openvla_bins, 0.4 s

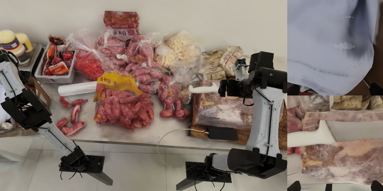R 375 -16 733, 3 12 99, 100 6 -4, 94. L -609 -32 861, -34 40 85, 2 -90 43, 94. Camera 914, 0 -54 -84

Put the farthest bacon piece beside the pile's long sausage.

128 128 128 128 128 128 254 123 140 149 125 130 127 255
